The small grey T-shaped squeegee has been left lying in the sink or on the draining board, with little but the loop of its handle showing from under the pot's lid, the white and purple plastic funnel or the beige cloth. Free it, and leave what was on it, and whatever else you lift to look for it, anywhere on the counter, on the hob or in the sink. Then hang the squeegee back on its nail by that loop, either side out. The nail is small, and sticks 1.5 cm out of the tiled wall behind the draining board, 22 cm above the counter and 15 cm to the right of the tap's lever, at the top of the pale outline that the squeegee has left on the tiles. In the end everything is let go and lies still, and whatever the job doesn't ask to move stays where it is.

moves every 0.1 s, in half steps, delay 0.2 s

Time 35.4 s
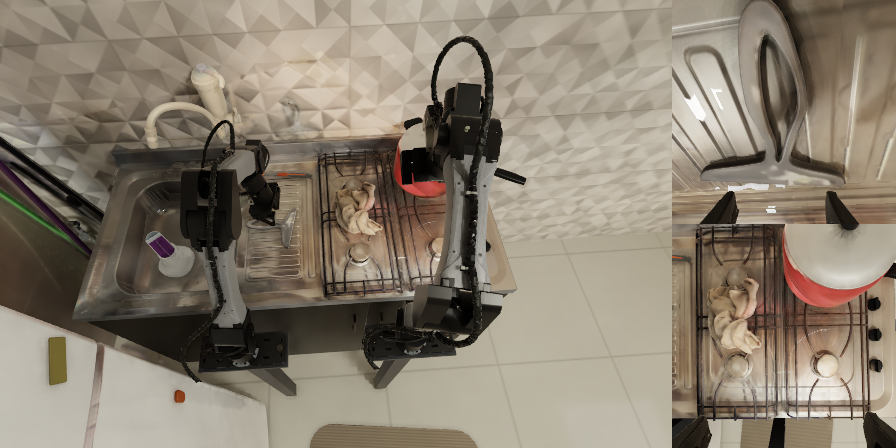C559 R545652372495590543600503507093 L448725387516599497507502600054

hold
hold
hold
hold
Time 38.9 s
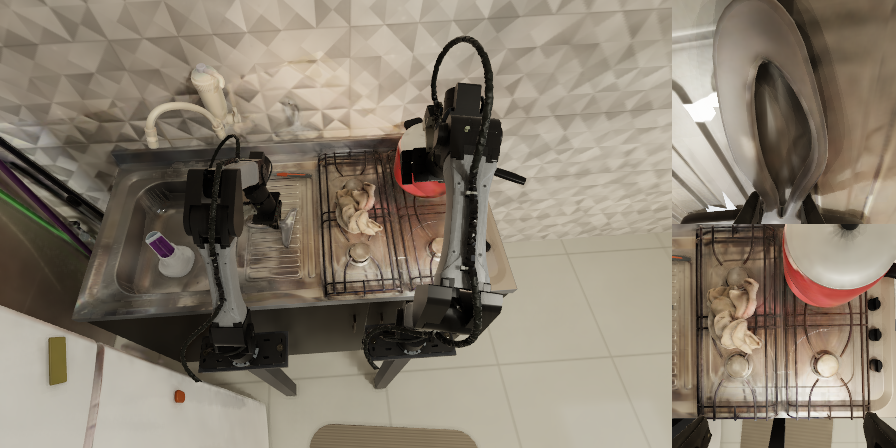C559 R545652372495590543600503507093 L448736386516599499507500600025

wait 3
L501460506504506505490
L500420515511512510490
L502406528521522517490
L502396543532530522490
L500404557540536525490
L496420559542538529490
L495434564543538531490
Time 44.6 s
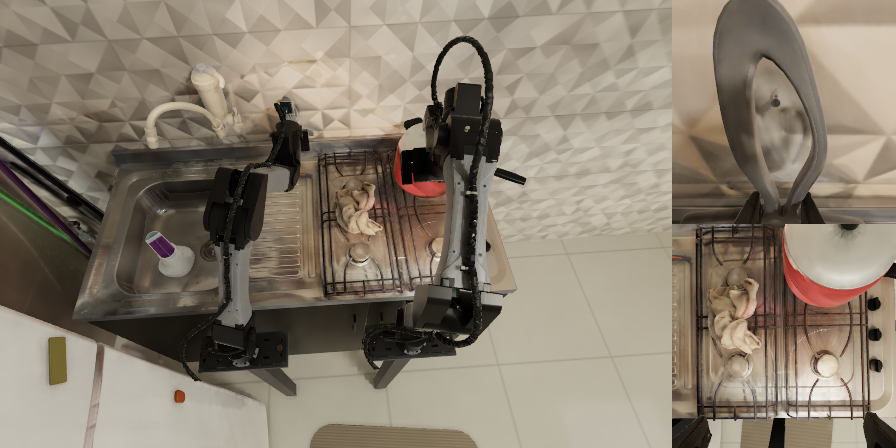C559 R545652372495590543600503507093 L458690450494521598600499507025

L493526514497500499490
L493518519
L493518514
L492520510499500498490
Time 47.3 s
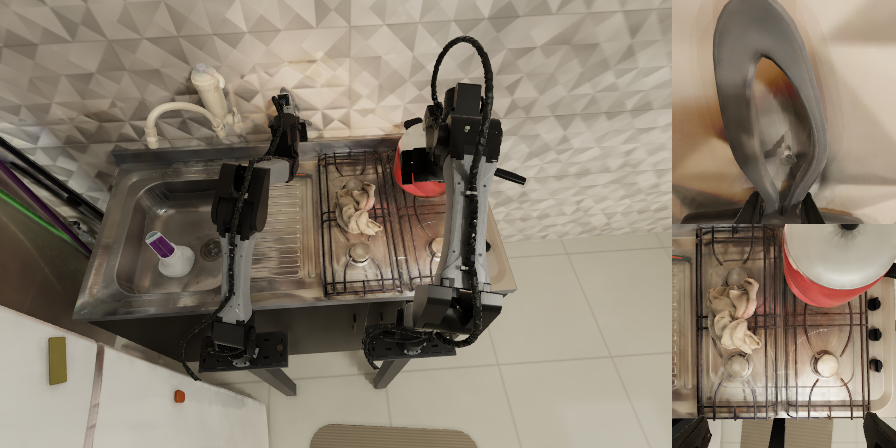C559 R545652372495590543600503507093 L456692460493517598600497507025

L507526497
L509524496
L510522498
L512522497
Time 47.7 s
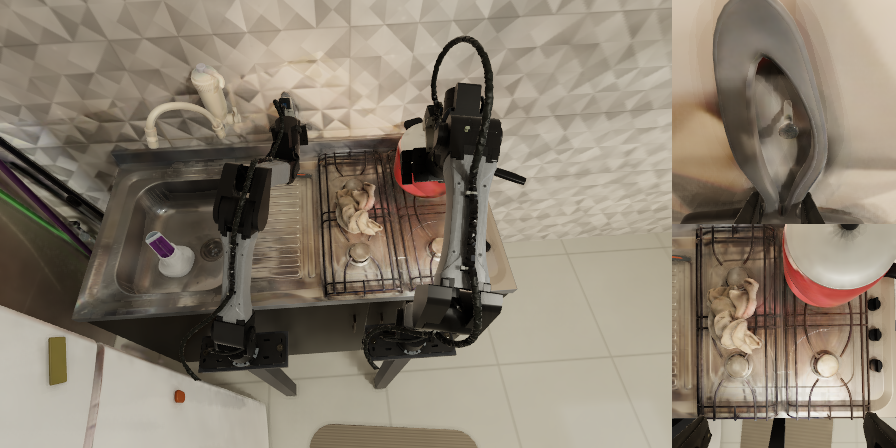C559 R545652372495590543600503507093 L456696460493519598600498507025

L509520496
L509514496
L507510497
L506512495
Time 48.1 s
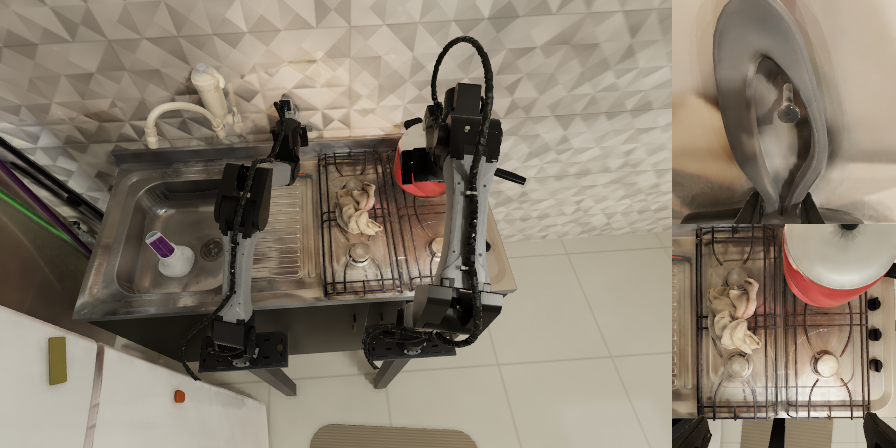C559 R545652372495590543600503507093 L456697461493519598600498507025

L506512495
L505512496
L505512496
L505512496
L503510497
L503508497
L500506496
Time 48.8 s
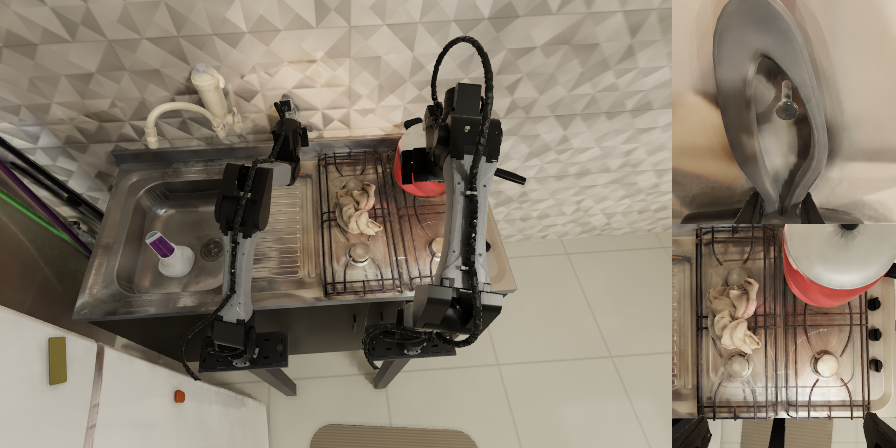C559 R545652372495590543600503507093 L457698461493519598600497508025

L499506498
hold
hold
hold
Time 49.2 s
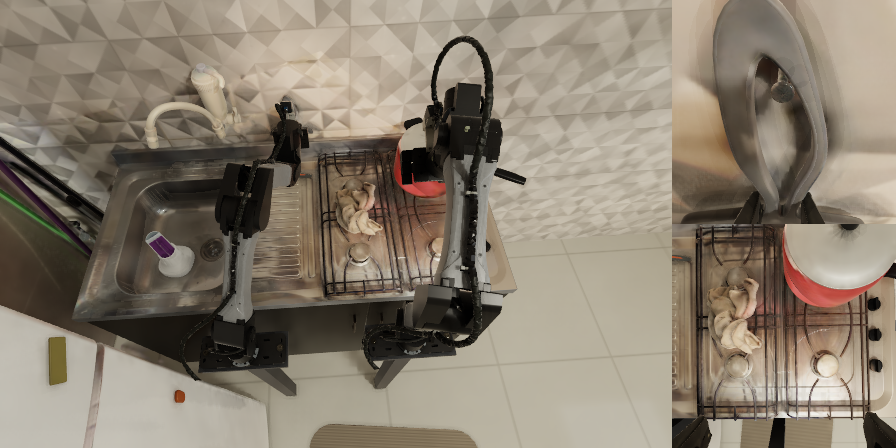C559 R545652372495590543600503507093 L457699460493520598600498508025

L500498500500500500528
L500498500500500500528
L500498500500500500523
hold
hold
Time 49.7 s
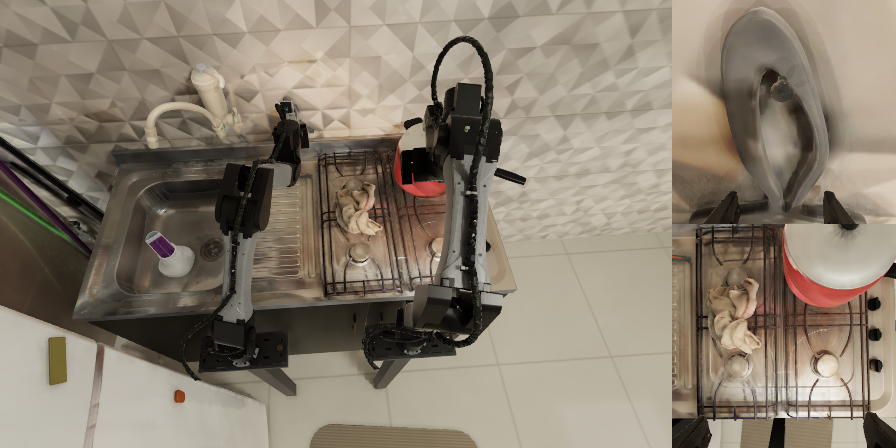C559 R545652372495590543600503507093 L457699460493520598600498508052

hold
L503488472
L503480450
L505470436
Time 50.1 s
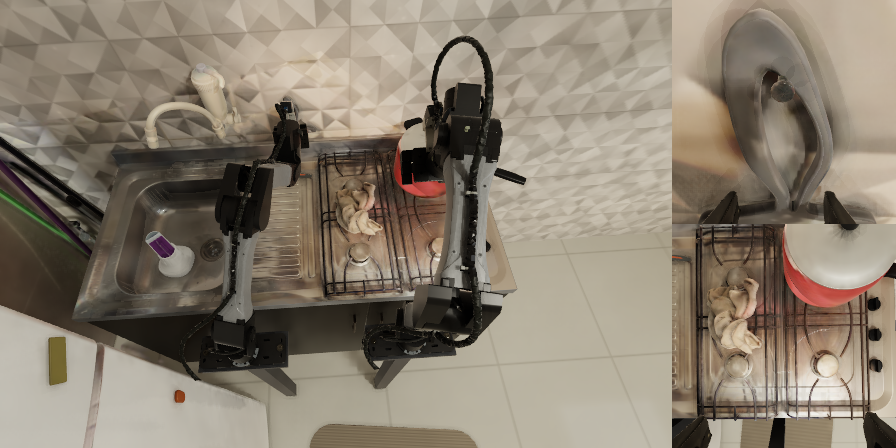C559 R545652372495590543600503507093 L457699460493520598600498508052

L506436460510500498500
L505408473518500496500
L500412476518498496500
L499432470513498499500
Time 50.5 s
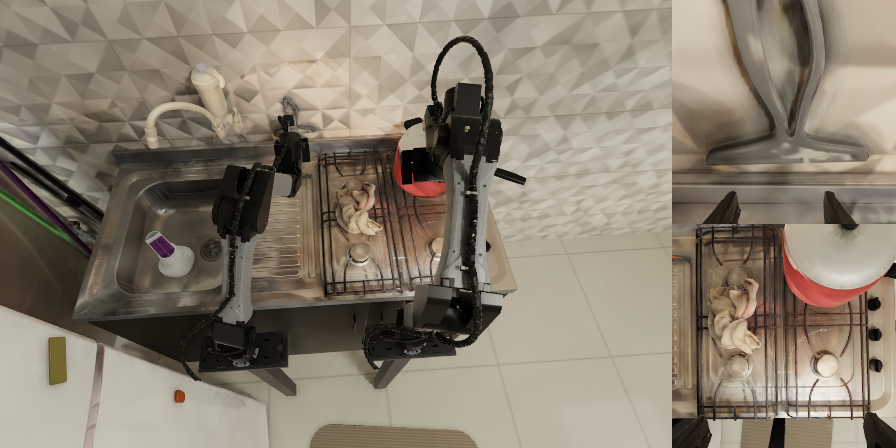C559 R545652372495590543600503507093 L458704451493526596600500507052

L500442471510498498500
L501446478510500498500
L500446480510500498500
L501444482510500498500
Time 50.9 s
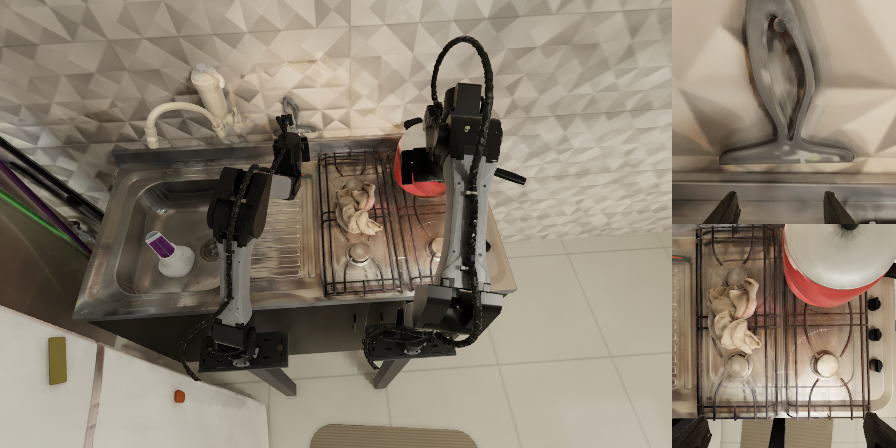C559 R545652372495590543600503507093 L458700446493524597600499508052

L501444482510500498500
L502444481510500498500
L500448487510500498500
L500452491510498498500
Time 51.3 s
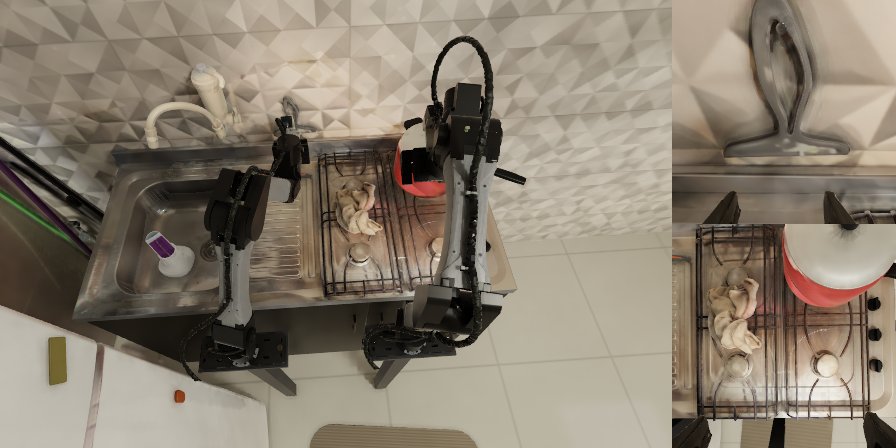C559 R545652372495590543600503507093 L458698444493524597600499508052

L498454496508498498500
L498456496508498498500
L498456496508500498500
L498458496508500498500
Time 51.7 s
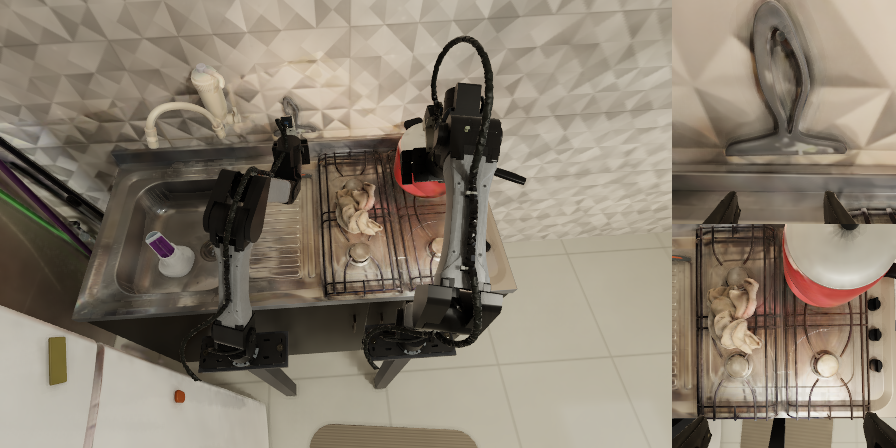C559 R545652372495590543600503507093 L458697443492523597600499508052

L498462496508500498500
L499476498
L499494498
L500506500
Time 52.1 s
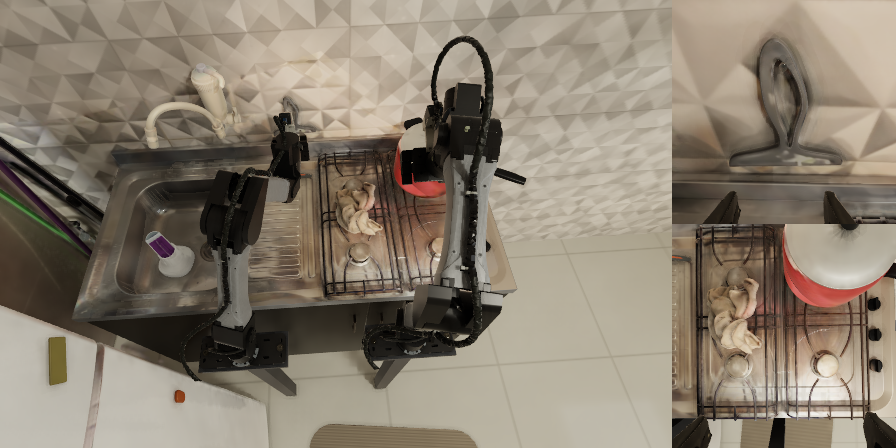C559 R545652372495590543600503507093 L458691443493519598600498508052

L500508500
L500506500
L500504500
L500504500
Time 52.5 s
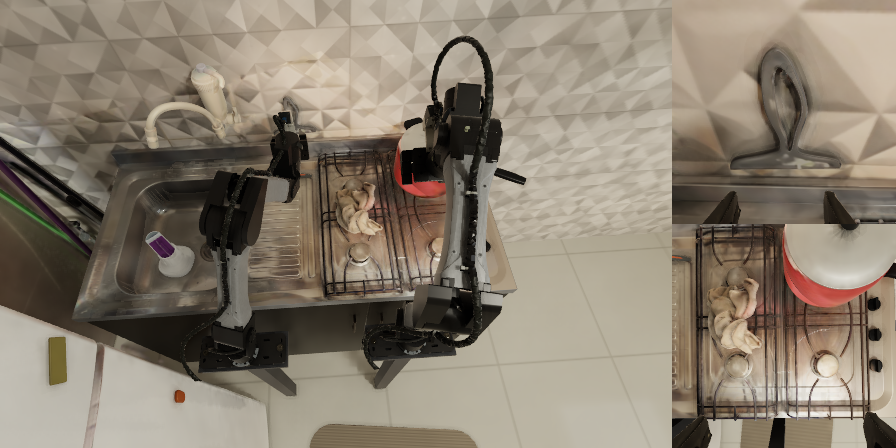C559 R545652372495590543600503507093 L458691443493519598600498508052

L500504500
L500504500
L500504500
L500504500
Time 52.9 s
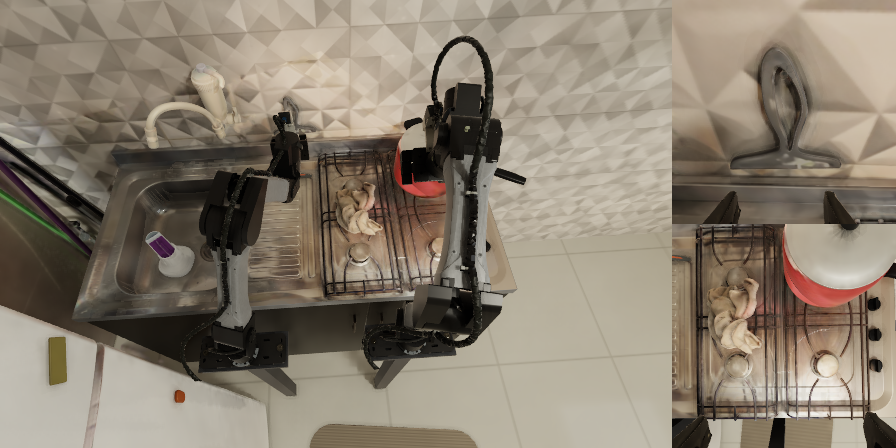C559 R545652372495590543600503507093 L458691443493519598600498508052

L500504500
L500504500
L500504500
hold
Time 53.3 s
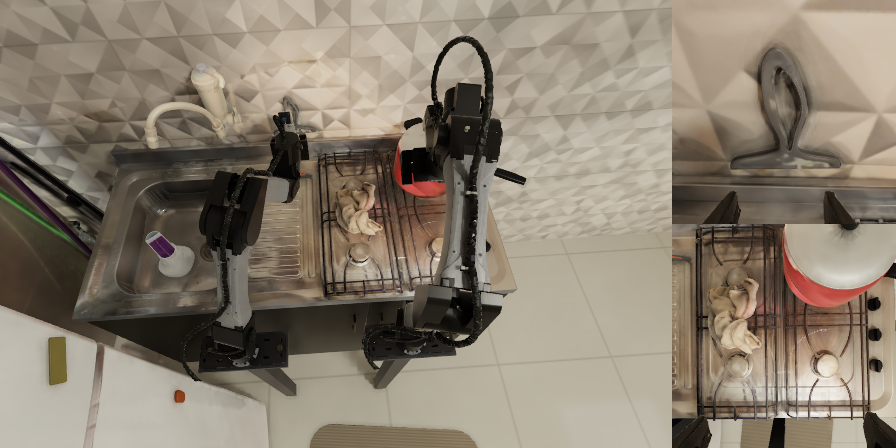C559 R545652372495590543600503507093 L458691443493519598600498508052

L500504500
hold
hold
hold
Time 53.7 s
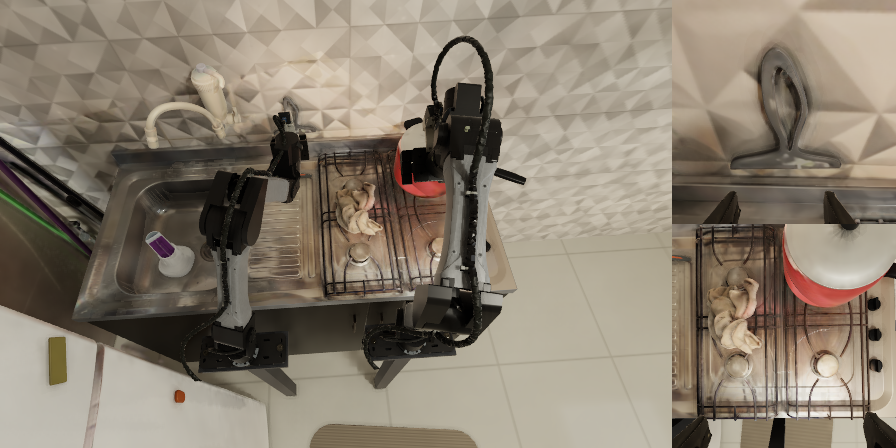C559 R545652372495590543600503507093 L458691443493519598600498508052

done
